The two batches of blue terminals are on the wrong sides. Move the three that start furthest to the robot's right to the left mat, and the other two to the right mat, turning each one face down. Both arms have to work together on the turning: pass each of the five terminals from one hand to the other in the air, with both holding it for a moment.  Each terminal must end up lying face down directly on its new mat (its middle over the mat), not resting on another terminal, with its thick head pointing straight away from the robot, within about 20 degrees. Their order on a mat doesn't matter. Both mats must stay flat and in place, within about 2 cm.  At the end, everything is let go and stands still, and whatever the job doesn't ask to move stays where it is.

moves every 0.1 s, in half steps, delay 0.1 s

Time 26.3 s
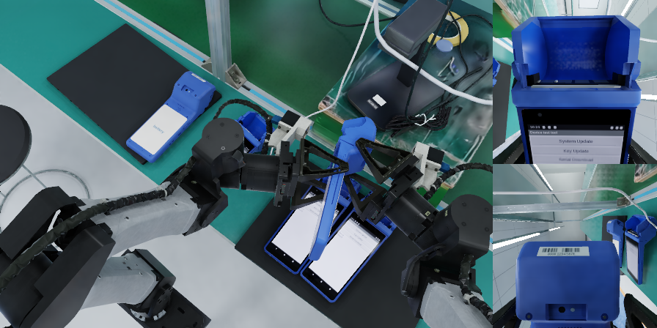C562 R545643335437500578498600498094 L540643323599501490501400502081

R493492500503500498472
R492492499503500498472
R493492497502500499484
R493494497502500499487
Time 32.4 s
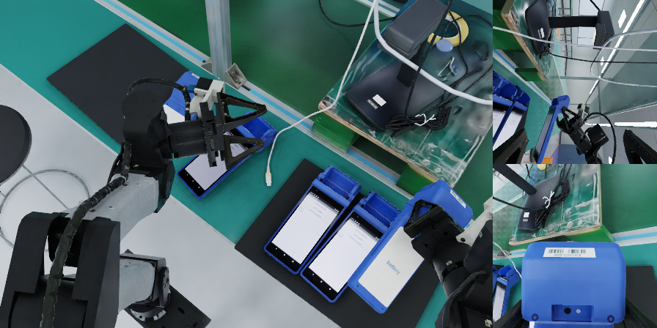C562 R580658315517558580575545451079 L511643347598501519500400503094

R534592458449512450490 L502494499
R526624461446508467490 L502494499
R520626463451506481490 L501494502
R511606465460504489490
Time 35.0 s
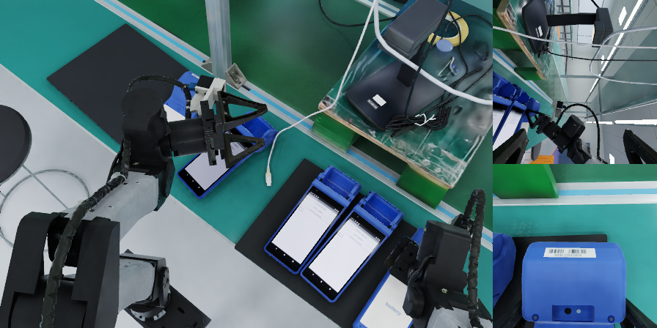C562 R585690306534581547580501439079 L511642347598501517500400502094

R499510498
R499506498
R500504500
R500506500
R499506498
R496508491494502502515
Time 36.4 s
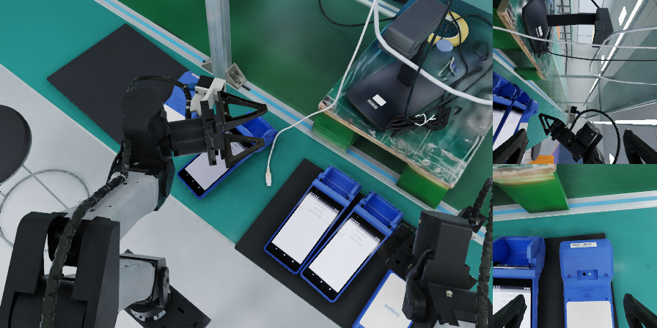C562 R576672307534579551576508436093 L511642347598501517500400502094

R386584543472508520500
R425582522472508513500
R452554512480508507500
R482524496488510504500
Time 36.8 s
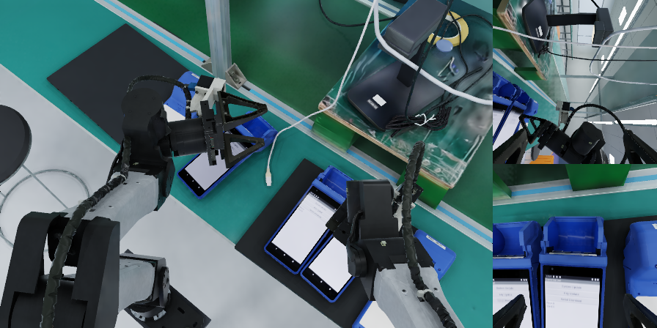C562 R558681318526585546577511437093 L511642347598501517500400502094

R495512489490508503500
R501514482488506501500
R504516478487504499500
R504518478486504498500
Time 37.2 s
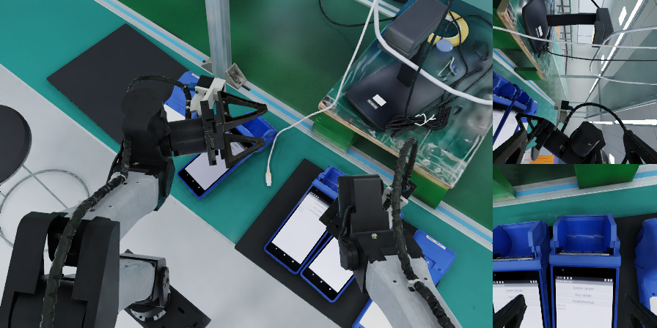C562 R556681320526585547575513435093 L511642347598501517500400502094

R504516478486504498500
R503516480487504499500
R501510484490502500500
R500506490
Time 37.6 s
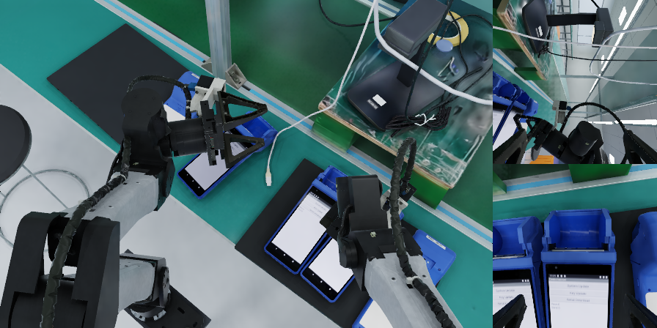C562 R556682318527586543574510434093 L511642347598501517500400502094

R499502496
hold
hold
hold
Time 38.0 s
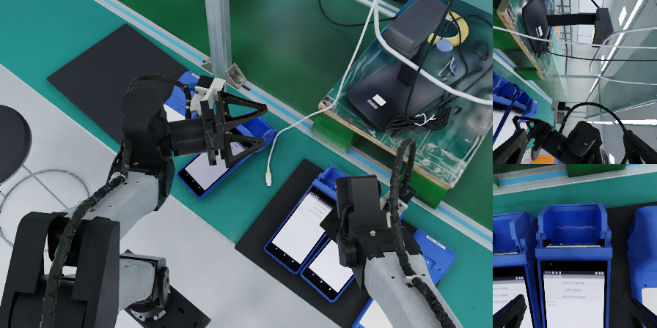C562 R556683317527587540574508433093 L511642347598501517500400502094

hold
R498508501498500501500
R497516502496500501500
R497514502
R498508501
hold
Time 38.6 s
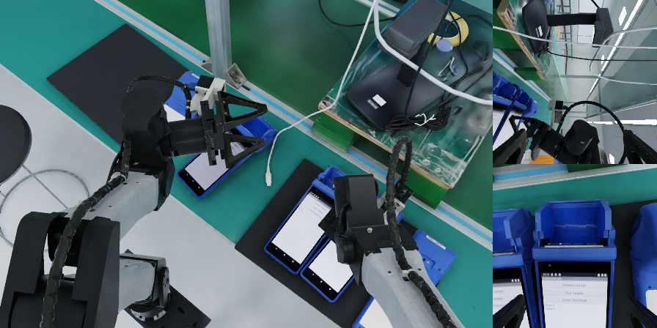C562 R556685317527588539574507433093 L511642347598501517500400502094

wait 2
R499510498497500500500
R499522496494500499500
R501538492489500498500
R501548487486500498500
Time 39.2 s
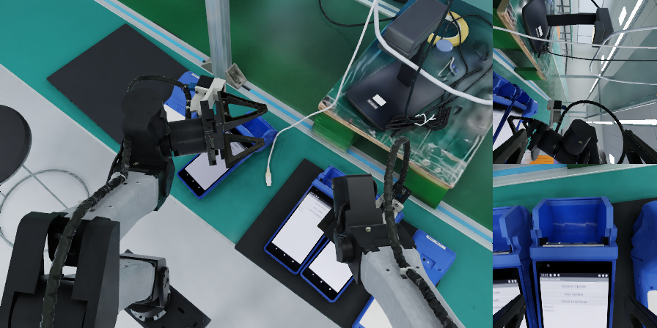C562 R556687317527589537574505433093 L511642347598501517500400502094

R502544489486500498500
R500538490489500498500
R500522493494500499500
R499518496
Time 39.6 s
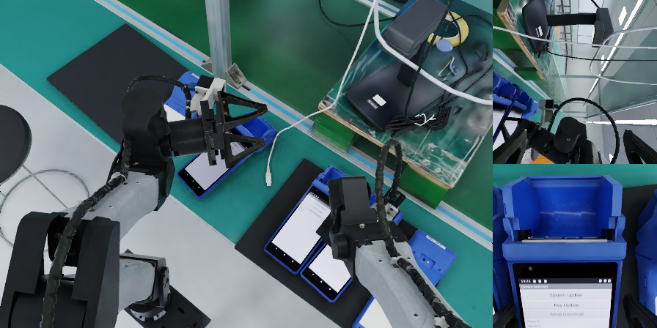C562 R556692315528591532574501433093 L511642347598501517500400502094

R499518496
R499518496
R498518494
R498518494
R499520486493500500473
R501520477487500499473
R501506467482500503484
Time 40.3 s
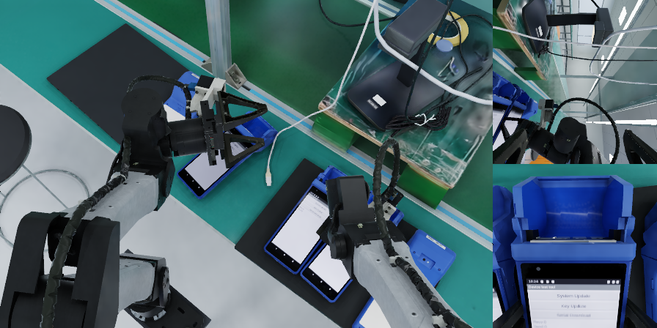C562 R555692317527590533574502433081 L511642347598501517500400502094

R498494457477498506486
R483446480493494525486
R466400505511490542485
R464366511530490562490
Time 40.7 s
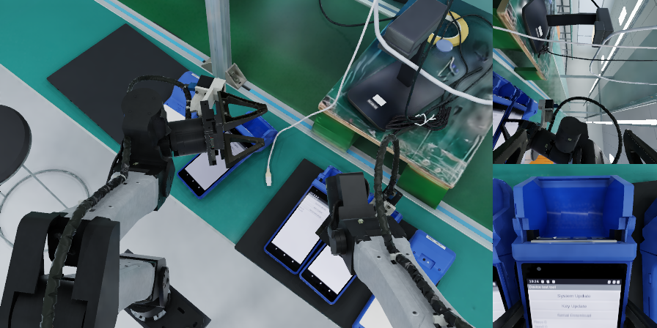C562 R554691315523593529575502434081 L511642347598501517500400502094

R470336524550492575490
R474320539566494581490
R470322544572492582490
R454334548576484581490
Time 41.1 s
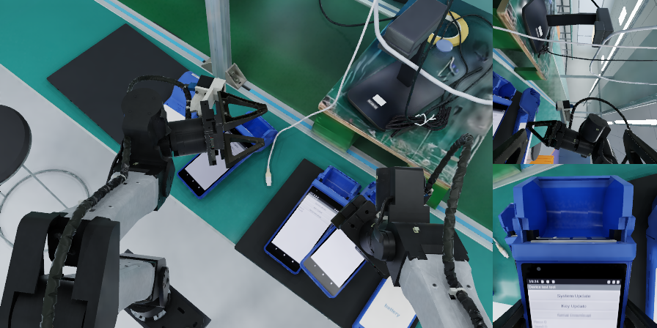C562 R553673315493590543567536435081 L511642347598501517500400502094

R440336553578480580490
R427332560584474578490
R422318566590472576490
R415316564593468573490
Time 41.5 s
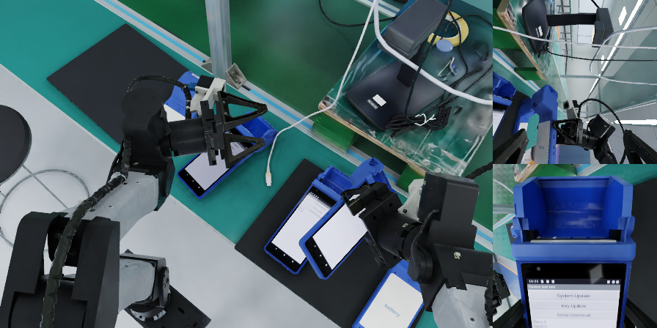C562 R547660320463570562547571448081 L511642347598501517500400502094

R412316556595464569490
R410330543590460566490
R411346535583458560490
R410392529569458551490
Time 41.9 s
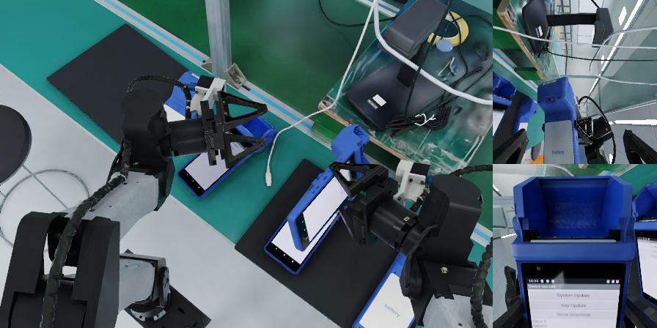C562 R538649328442535573520594471081 L511642347598501517500400502094

R412428522556458543490
R426436514547464530490
R443428507544472520490
R466408497547480510490
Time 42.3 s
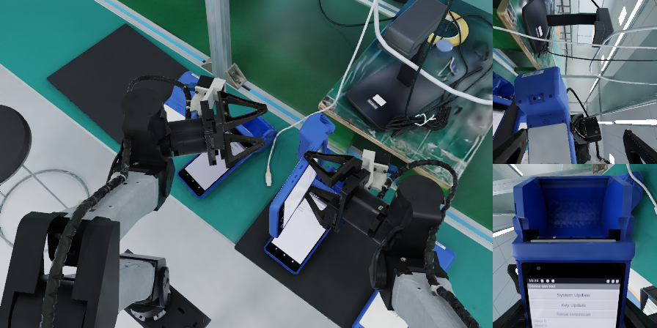C562 R526653334428516567501597478081 L511642347598501517500400502094

R480398492550486504490
R489402491547488500490
R490412490543490498490
R490418490540490498490
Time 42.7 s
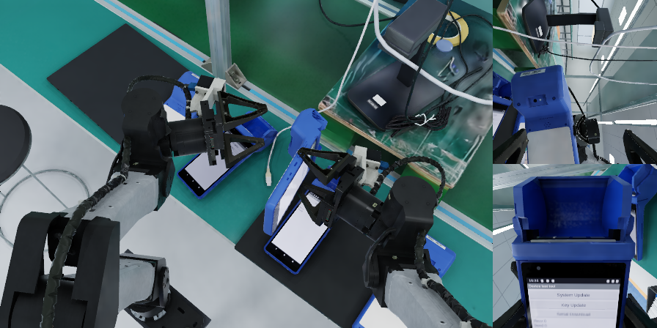C562 R524651335426510566497598482081 L511642347598501517500400502094

R490422490539490496490
R493426490536490496490
R495432494534494495490
R498438497529496496490
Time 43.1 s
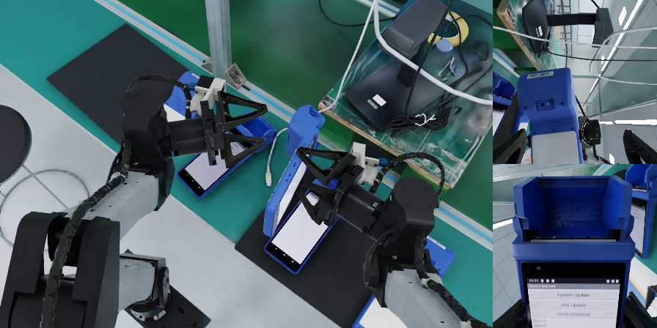C562 R523648334423507564497599486081 L511642347598501517500400502094

R500446500526500496490
R501458502520502498490
R504478502512502499490
R504498505
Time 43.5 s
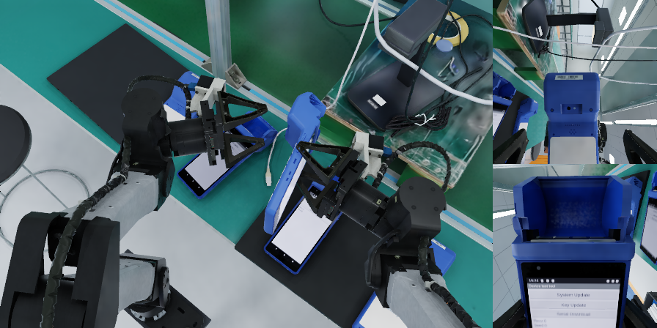C562 R523641333422500563499600499081 L511642347598501517500400502094

R504508505
R504512505
R504512505
R504512505
R502512503
R502512503
R502512503
R501510502
R501510502
R501510502
R501510502
R501510502
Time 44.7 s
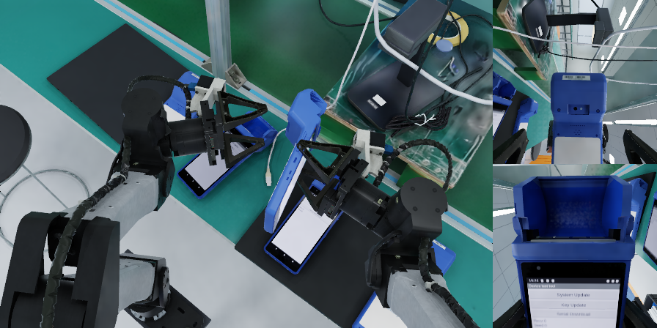C562 R523640333422499562499600500081 L511642347598501517500400502094

R501508502
R501506502
hold
hold
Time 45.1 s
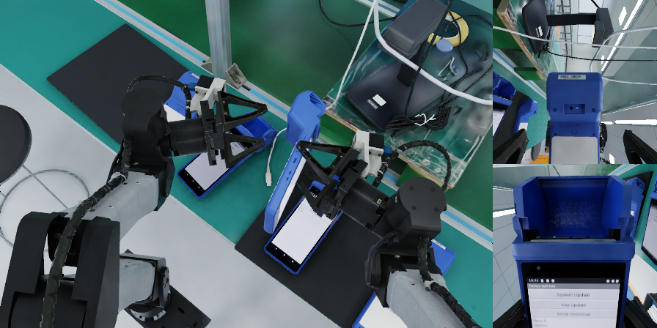C562 R523641333422500562499600499081 L511642347598501517500400502094

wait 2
L515500514500488500500
L531500529500476500500
L556500519500478500500
L569500507500484500500
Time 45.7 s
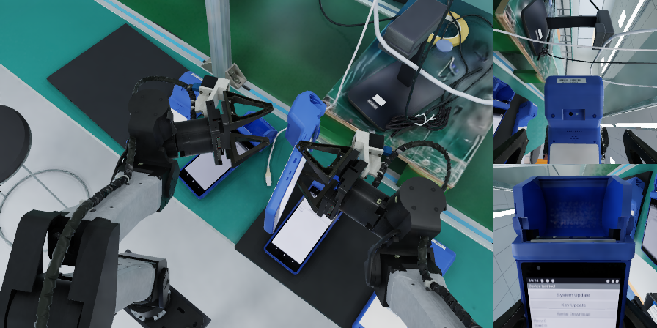C562 R523641333422500562499600499081 L514642348598501520500400502094

L560500498500486500500
L549500499502488499500
L531500502502488499500
L523500501502492499500
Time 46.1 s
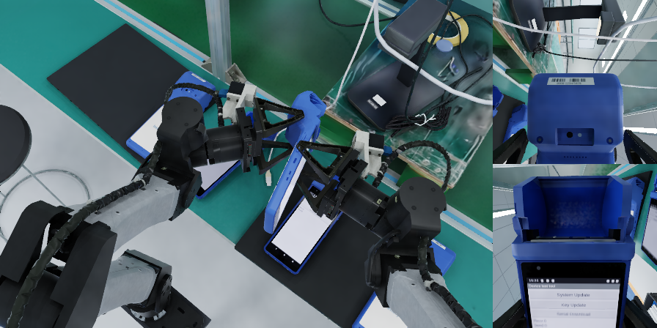C562 R523641333422500562499600499081 L525643345598501521501400502094

L512500503499492498500
L505500504499494498500
L499500506
L498502504
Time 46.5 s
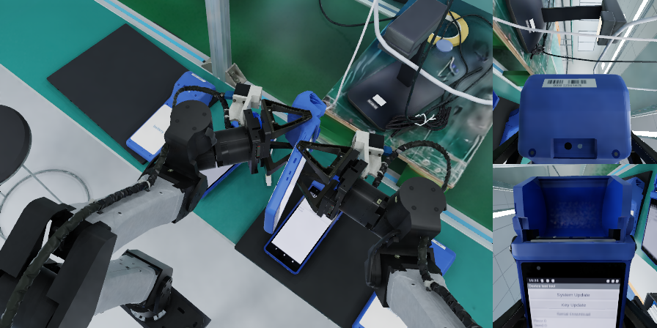C562 R523641333422500562499600499081 L527642345597501523501400502094

L497502502500498500471
L497502502500498500471
L498500501502498499485
L499500498502498499485
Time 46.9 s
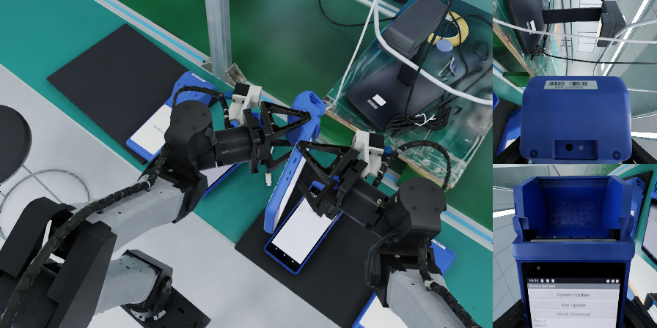C562 R523641333422500562499600499081 L527642345597501524501400503081

L497502500502498499485
hold
hold
hold
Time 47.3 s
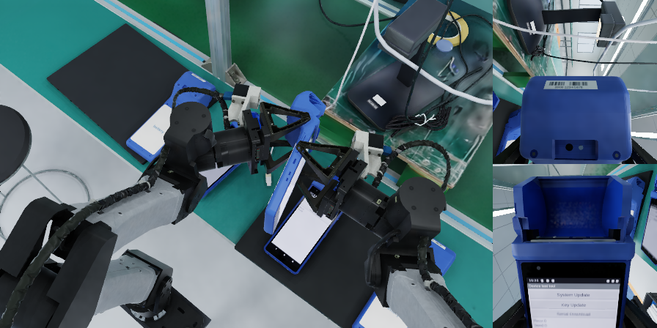C562 R522641333422500562499600499081 L527643345597501524500400502081

hold
R503498500500502500514
R503498500500502500514
R502498499500502500511
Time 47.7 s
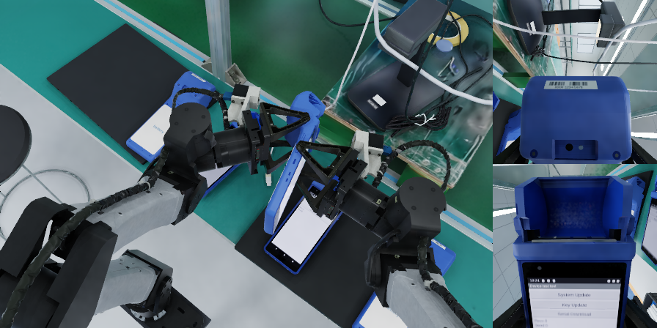C562 R522641333422499562499600500087 L527643345597501525500400503081

L503492500
R499502496499498498500 L503492493503506500490
R500502493 L502492489503510500490
R515520484494498495500 L487506489504514505490
R528540474489500491500 L472520488505520511490
R555566460478510479500 L437536516514512522490
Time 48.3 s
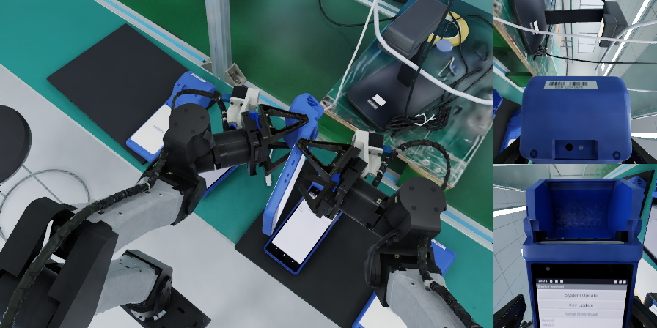C562 R523641333422500562499600499093 L526644345597502523501400502081

R580584447469520471500 L410548543522502531490
R572590445461526457500 L403532561537496537490
R551604451451528449500 L413504563549502541490
R531622460440528442500 L424494562557508548490
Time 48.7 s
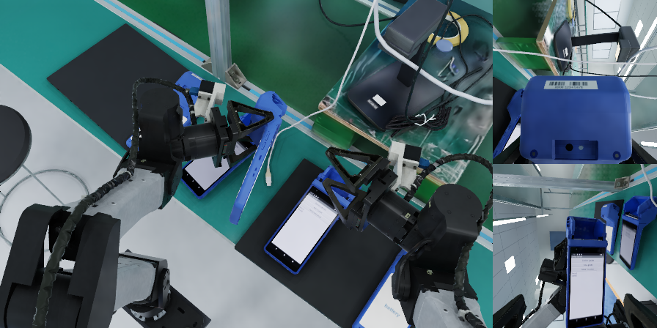C562 R535642330433513573514599495093 L510652355594516531518402496081

R521626468435526438500 L427500563556510553490
R512624472435522434500 L423512571552510558490
R512622469434520429500 L414518582550508565490
R514620465432520426500 L406518595551506570490
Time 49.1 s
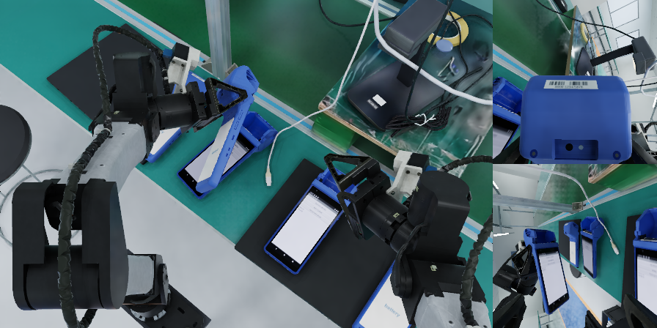C562 R539651330453544577539588473093 L496653370586533540545416472081

R517622463429518423500 L401516602550506572490
R522632459427518420500 L401516602547508575490
R526636451424516416500 L400514604544510574490
R526626454430514417500 L400512607542512575490
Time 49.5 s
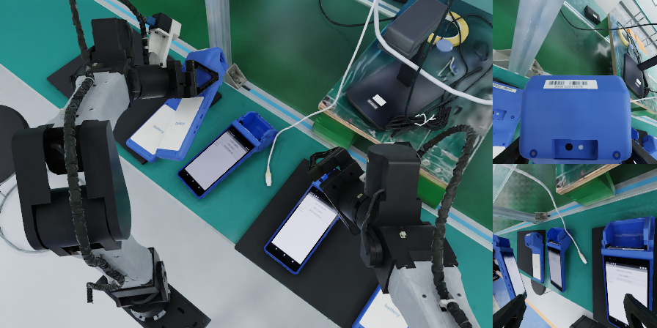C562 R538658333481569569562563453093 L480658388569553550573446457081

R522612459437512417500 L398508608542514575490
R507608473447506430500 L401506609541518574490
R493612480454500440500 L404504609537518572490
R503612466457498457500 L415514601528518559490
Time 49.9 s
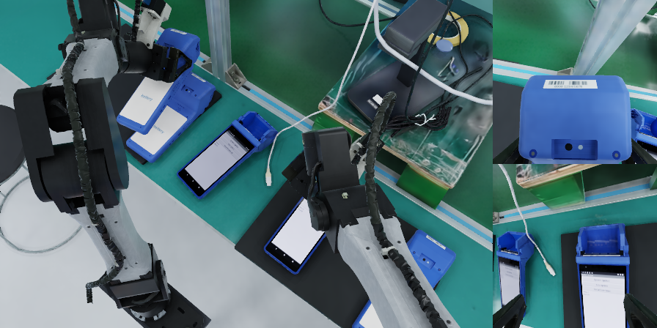C562 R536668336511582556575531441093 L464664406548566557583485447081

R515610449459498471500 L426524596521516546490
R523584444466500480500 L444550573507512527490
R520566446471500487500 L458568555498510514490
R517562445470498490500 L478554531494508505490
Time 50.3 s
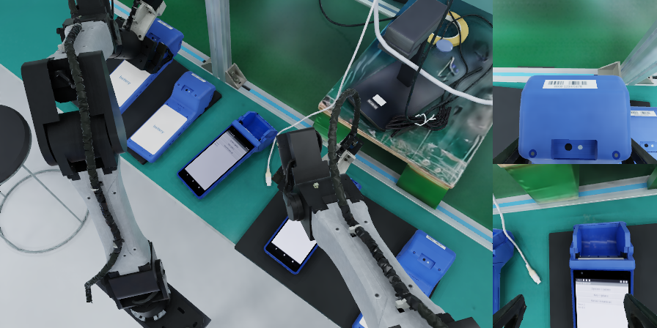C562 R535676337520584551577519439093 L453674419536572559581507442081

R514562448470498490500 L490528517497506500490
R514560448471498491500 L500490510
R514560448471498491500 L502466513508504497490
R511556450473498493500 L502462513508504497490
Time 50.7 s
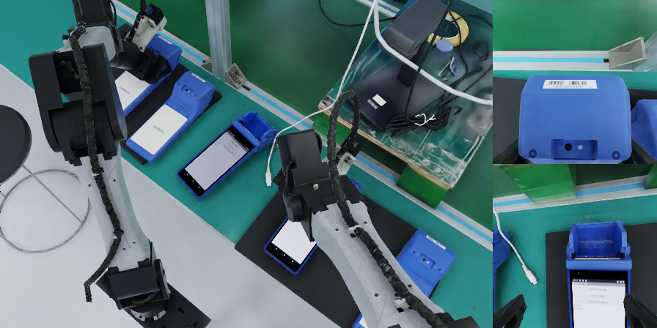C562 R536677336521584550577516439093 L450684421535577553580505441081

R509542461478498494500 L502462513508504497490
R505522476485500496500 L502464513508504497490
R501506487493500497500 L503466510508504497490
R499500496 L504470509506504495490
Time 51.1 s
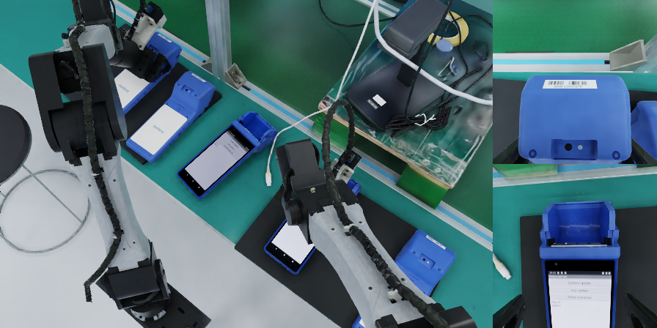C562 R537684331524588540578507438093 L450683421535576554580506440081

R497496502 L505478504505504496490
R498494504 L506484501504502495490
R496494505 L504490499
R496496505 L503490500
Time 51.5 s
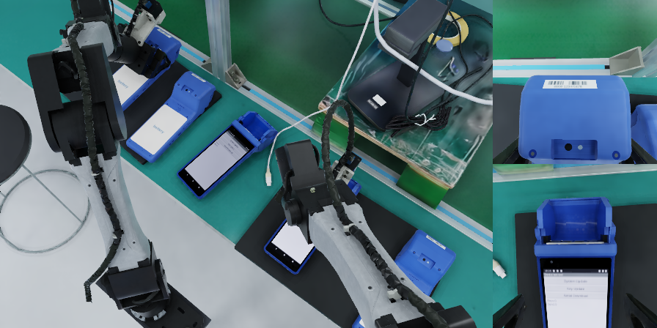C562 R537684330524589539578506438093 L450681422536575555579506440081

R496496505 L502492499
R496494505 L500492500
R496496505 L500494500
R498496504 L500494500
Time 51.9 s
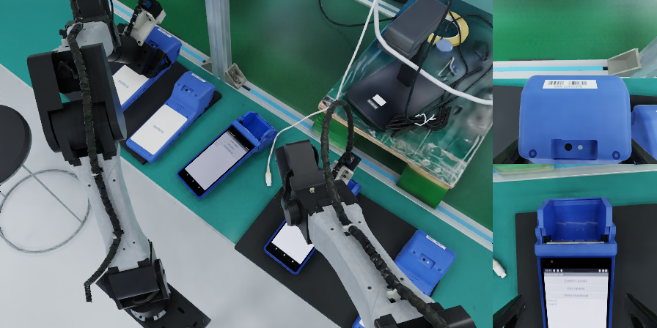C562 R537684330524589539578506438093 L451681422537575555579505439081

R499496506 L500494500
R499496506 L500494500
R499496506 L500494500
R500498503 L500494500
L500494500
L500496500
hold
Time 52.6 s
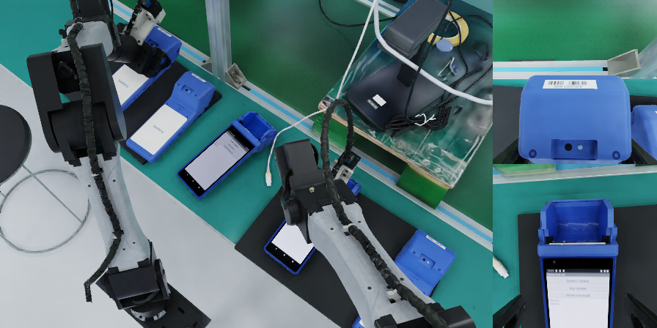C562 R537684331524588540578507438093 L451680422537574556579506439081

hold
L499504498
L499504498
hold
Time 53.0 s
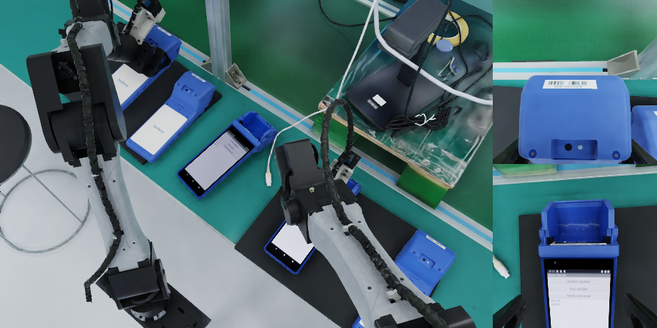C562 R537684331524588540578507438093 L451680422537574556579506439081

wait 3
R500514497496500501500 L500514500497500500490
R501528494492500499500 L500528497494500499490
R503548490488500497500 L501550494489500498490
R503564488483500497500 L501572492485500496490
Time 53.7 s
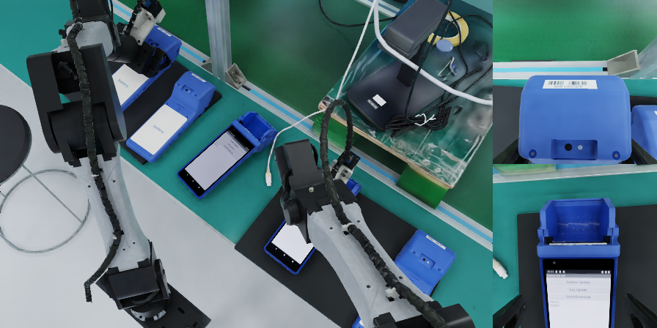C562 R537685331524589539578506438093 L451680422537574556579506439081

R503558488485500496500 L501584492482500496490
R503546488488500497500 L502596489479500495490
R501526492492500499500 L503592488479500495490
R501512494 L503580488482500496490
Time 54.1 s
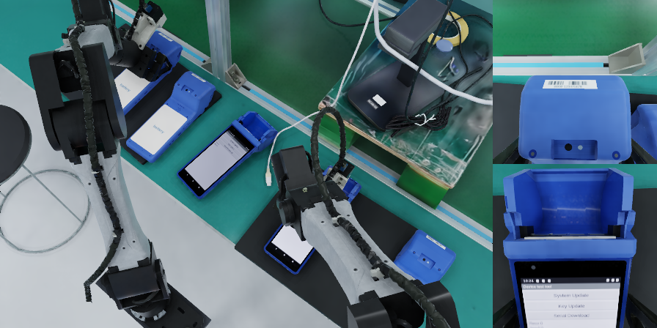C562 R537693329526591533578500438093 L451685422538576553579503439081

R502508496 L502562489486500498490
R502506496 L503554490486500498490
R502506496 L503552490488500497490
R501506494 L503552490486500498490
R502506489494500499472 L503552490486500498490
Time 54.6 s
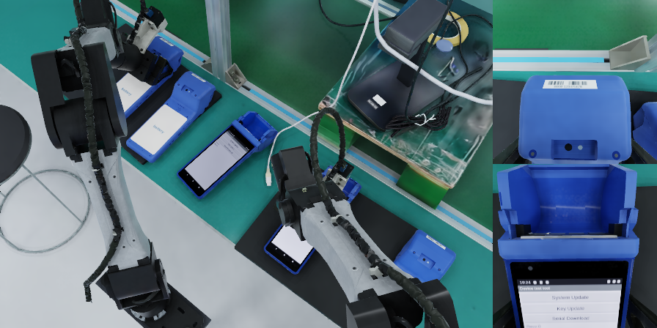C562 R537694329526591532578499438093 L451687422538576552579502439081

R504506482492500499472 L503552490486502498490
R502492479488500501485 L502546486486502498514
R498480474486498505486 L503528483489502498513
R480434502502496523486 L502498469485502496511
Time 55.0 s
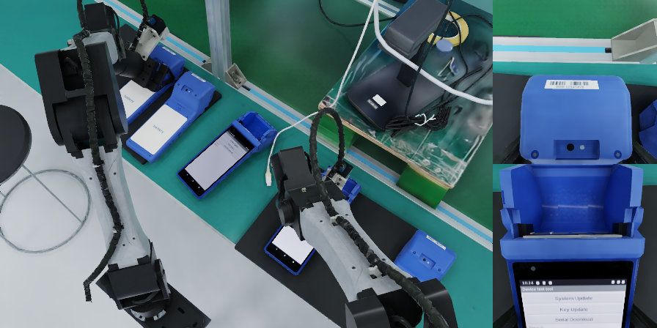C562 R537694329525592531579499438080 L451693421539578549579498439092

R462392533521494542486 L502490452478502494500
R460366537536494563490 L503436439475498483500
R464344539550494580490 L505382435477492472500
R477332536562496586490 L511330440483486456500
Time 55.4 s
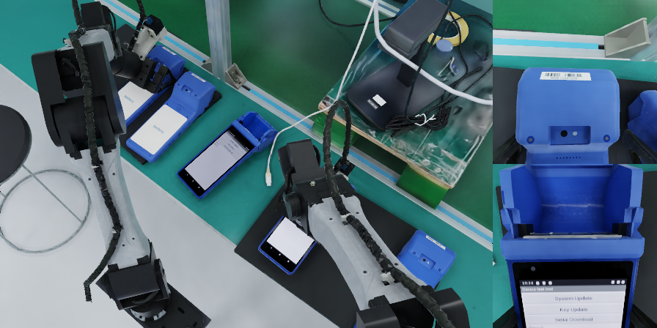C562 R533688328509595531578513439080 L451690417543579544579491440093

R481336536566494588490 L520308443487480441500
R474342536568490587490 L557346414477480428500
R464342539572484586490 L592396381464484417500
R458330541578480584490 L621440357451492412500
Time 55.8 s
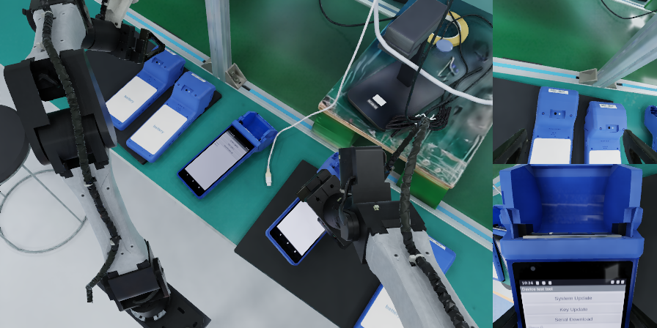C562 R535674328477584549562552441080 L452661412557565551580472447093

R458314541584478582490 L631458350446496408500
R455300540588474580490 L633458359444498410500
R456290535592470576490 L633452366445502411500
R452292525592466572490 L625444380450504418500
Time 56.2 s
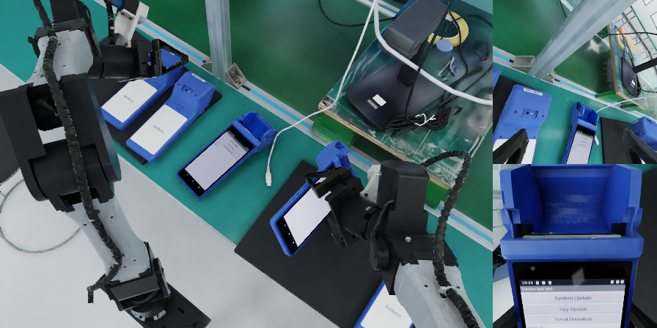C562 R533665330450558564537581454080 L470654391579546541560431461093

R449294512591462567490 L620442386451508422500
R448330506580464556490 L607448392455510434500
R450372502568464547490 L595450403459514443500
R456408500554468533490 L577454419465512456500
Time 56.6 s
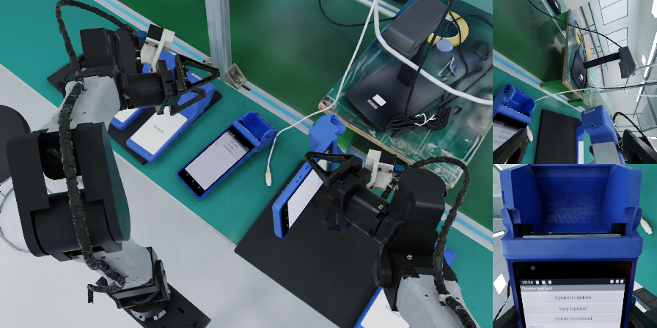C562 R527650334431520570507598479080 L491646370594519529526406478093

R462426495542474521490 L564458431470510462500
R473416490541480509490 L552466442472508468500
R478406486547484503490 L547472446472504471500
R481410484544486500490 L548490448471504477500
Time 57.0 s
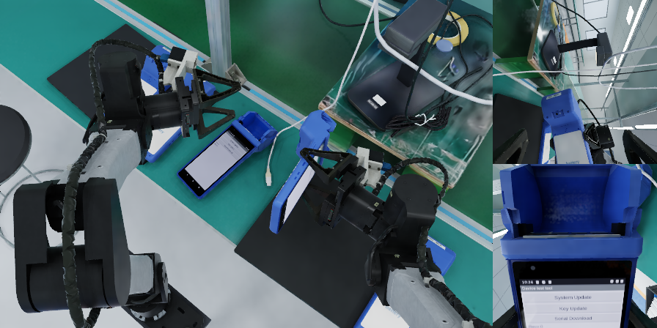C562 R525652335427512567498598479080 L500643360597507522509401489093

R485418486540488498490 L551508441470502482500
R485426486538488497490 L544504448480500490500
R485428486538488497490 L535494457490498493500
R486430488536490496490 L519490481496494495500
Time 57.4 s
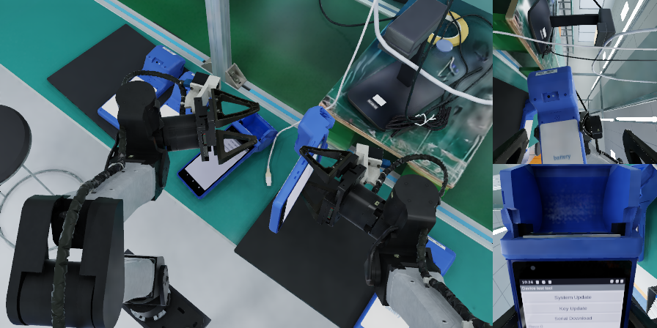C562 R524649335425509565497599484080 L509642347599501513500400501093

R490436490532494496490 L509500499496490498500
R495446494528496497490 L501512509493488500500
R500454497523500498490 L500514510493490500500
R503466500518502497490 L500516507491490501500
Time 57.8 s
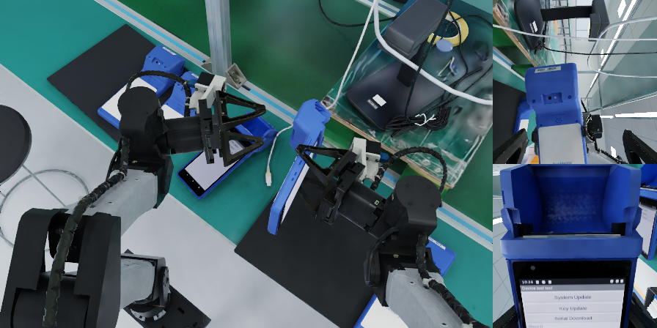C562 R523645334422504563498600492080 L510640346599499513499400499093

R504482502510502497490 L500516507491490501500
R504496502 L500516507491492501500
R504502505 L499512506493494500500
R504504505 L500510503
